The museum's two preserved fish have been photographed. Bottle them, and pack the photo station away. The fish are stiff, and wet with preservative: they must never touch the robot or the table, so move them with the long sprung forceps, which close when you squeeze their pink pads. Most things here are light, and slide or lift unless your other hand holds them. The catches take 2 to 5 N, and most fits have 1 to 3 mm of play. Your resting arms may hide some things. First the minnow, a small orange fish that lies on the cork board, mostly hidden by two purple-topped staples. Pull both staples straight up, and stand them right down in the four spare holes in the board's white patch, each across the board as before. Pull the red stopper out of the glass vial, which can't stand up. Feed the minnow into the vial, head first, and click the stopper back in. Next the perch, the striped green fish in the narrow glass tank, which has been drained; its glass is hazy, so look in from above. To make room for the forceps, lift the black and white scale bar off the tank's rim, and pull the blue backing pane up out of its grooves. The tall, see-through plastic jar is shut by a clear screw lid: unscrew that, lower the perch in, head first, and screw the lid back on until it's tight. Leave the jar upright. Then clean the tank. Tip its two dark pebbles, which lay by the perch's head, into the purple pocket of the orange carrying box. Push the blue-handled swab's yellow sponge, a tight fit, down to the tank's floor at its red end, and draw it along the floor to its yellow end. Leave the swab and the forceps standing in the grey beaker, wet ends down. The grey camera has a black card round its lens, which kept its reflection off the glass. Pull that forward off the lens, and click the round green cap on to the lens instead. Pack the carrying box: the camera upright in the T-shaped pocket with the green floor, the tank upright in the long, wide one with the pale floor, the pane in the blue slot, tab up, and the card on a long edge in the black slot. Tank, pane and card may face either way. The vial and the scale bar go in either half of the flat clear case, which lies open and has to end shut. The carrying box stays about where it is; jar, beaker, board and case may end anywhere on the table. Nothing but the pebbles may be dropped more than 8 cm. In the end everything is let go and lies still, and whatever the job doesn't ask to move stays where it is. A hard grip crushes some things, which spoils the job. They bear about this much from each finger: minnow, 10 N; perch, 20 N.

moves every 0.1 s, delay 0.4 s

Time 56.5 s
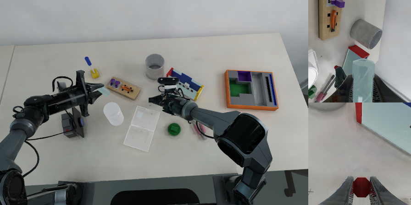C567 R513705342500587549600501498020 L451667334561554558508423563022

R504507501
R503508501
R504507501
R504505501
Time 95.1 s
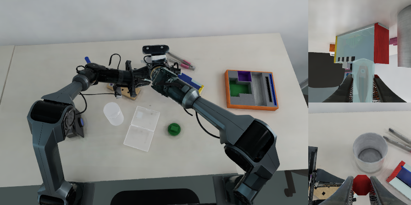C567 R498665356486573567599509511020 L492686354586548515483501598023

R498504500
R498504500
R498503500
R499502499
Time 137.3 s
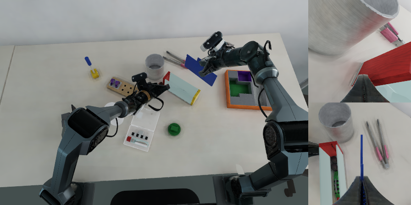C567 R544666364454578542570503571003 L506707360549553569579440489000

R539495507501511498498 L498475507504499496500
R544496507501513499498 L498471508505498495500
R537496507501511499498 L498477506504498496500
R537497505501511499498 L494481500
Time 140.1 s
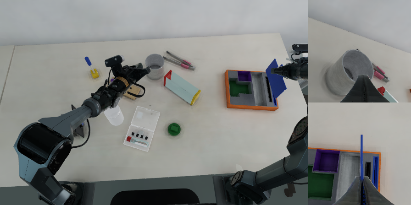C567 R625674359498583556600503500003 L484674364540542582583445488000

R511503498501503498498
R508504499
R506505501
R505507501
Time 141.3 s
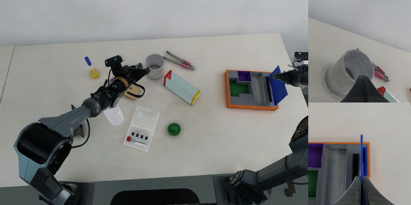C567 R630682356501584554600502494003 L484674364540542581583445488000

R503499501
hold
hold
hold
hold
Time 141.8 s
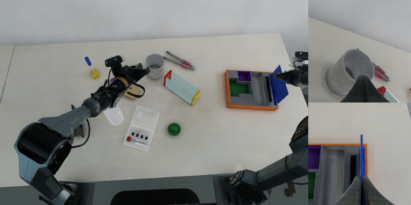C567 R631682357503583555600501493003 L484674364540542581583445488000

R501500500499500501498
R499502501
R497503502
R496503501
R497502501
R500503500
R503503499
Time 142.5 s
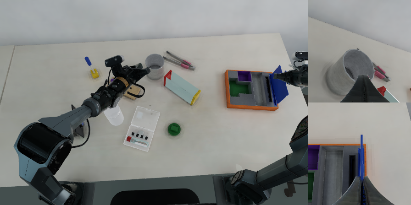C567 R632682357503583555600501493003 L484674364540542581583445488000

R503504499
R501503500
R499504501
R498505501
R498505501
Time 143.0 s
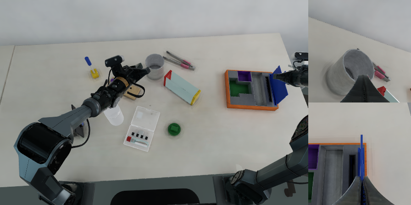C567 R632683357502584555600502493003 L484674364540542581583445488000

R498505503
R499506505
R499505505
R498504504501500499498
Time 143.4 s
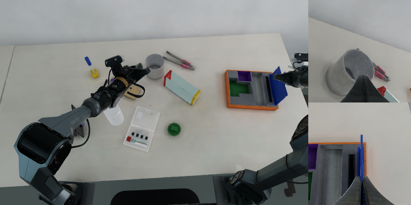C567 R632684357502584555600502493003 L484674364540542581583445488000

R497503502503499499498
R498503501503499499498
R498503500
R500501499
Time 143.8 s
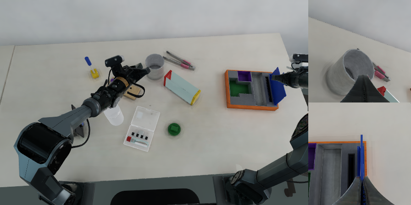C567 R632687357502584554600502492003 L484674364540542581583445488000

R502501498502500500498
R501501498
R501501499
R499502498502500499498
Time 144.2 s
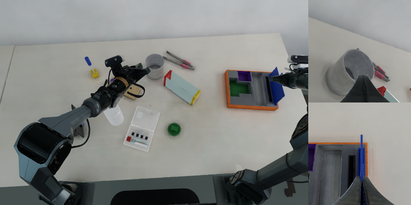C567 R631688358502583556600501494003 L484674364540542581583445488000

R498504496504500499498
R498504496505500499498
R498503496505500499498
R498501497503500500498
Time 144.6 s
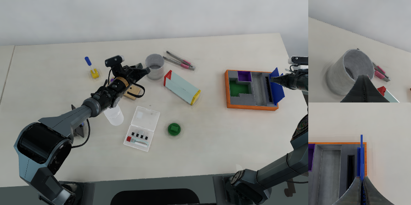C567 R632689358502582558600502494003 L484674364540542581583445488000

R498500498
R498500498
R498499498
R498499499
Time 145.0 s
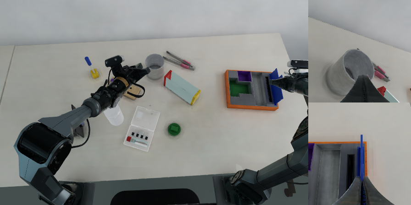C567 R632690357503579562600502493003 L484674364540542581583445488000

R498500499
R498500499
R498500499
hold
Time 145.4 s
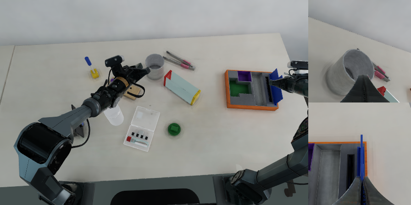C567 R632690356503578562600502493003 L484674364540542581583445488000

R499501499501499500498
R498503499
R498503499
R499502500
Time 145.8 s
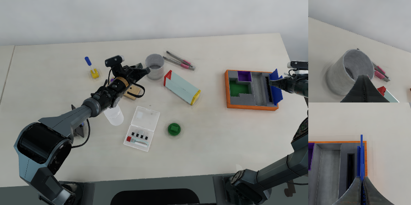C567 R632690356503578562600502493003 L484674364540542581583445488000

hold
R499502500
R499502500500500500518
R499502500500500500518
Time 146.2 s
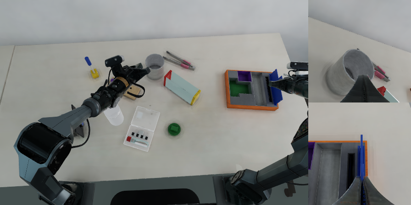C567 R631690356503577563600501494003 L484674364540542581583445488000

R500501500500500500512
R502499501
R502499501
hold
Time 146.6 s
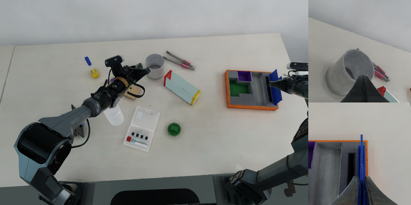C567 R631691356503578563600502494013 L484674364540542581583445488000

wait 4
R500489497 L487494499500498503500
R499480493 L475488499501496505500
R493473494500499501500 L464483496501495507500
R487470495500498501500 L459480494501494507500
R483471497499497502500 L458481491501495507500
R486480498499497501500 L471487492500496505500
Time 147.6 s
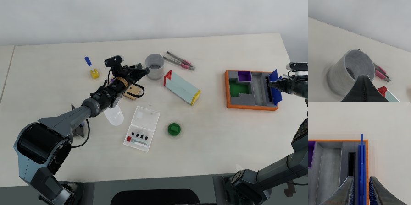C567 R631690355503577563600501494019 L482674364539542582584447488000

R476486506498495502540 L472488490499497505500
R467491513498493502540 L468487487499497506500
R458492517497491503540 L463485483499497507500
R467493512498493502538 L471489487499497506500
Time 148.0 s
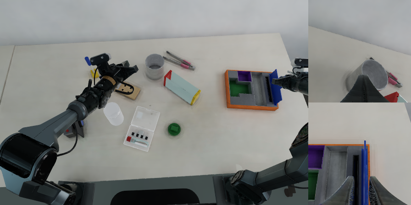C567 R629681354502577564600502494019 L470667362531543585588453492000

R468494511498494501525 L472490485499498506500
R465495512497494501508 L469490482499497506500
R460494515497493501500 L465489478499497506500
R468495511498494501500 L474491483499498506500
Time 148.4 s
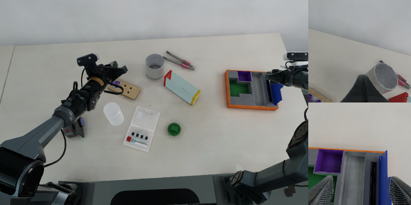C567 R620679358496578562600504502075 L460663358525544586591458495000

R467497509497494501500 L475493481499498506500
R464498509497493501500 L472493477498498507500
R458499510496493501500 L467493473498497507500
R467500507496494501500 L475495479498498505500
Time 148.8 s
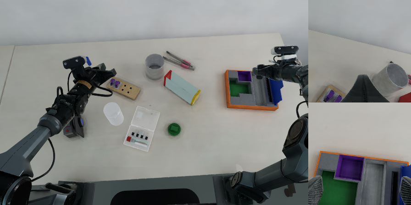C567 R609677363492579560600504508091 L450659353520545587593464498000

R467502506496495501500 L476497477498498506500
R464503506496494501500 L474498473498498507500
R458503507495494501500 L471497469498498509500
R467503504496495501500 L478498476498498507500
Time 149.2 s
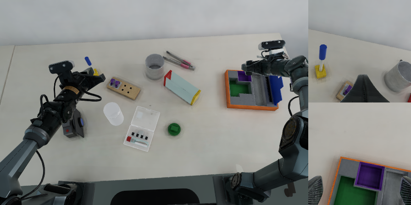C567 R597676366487580558599505515091 L440656346514547587595470501000

R467503502496495500500 L479501474498499507500
R464504502496494500500 L477502470497498507500
R458503503496494500500 L474504464497498508500
R467504501496495500500 L481503473497498505500
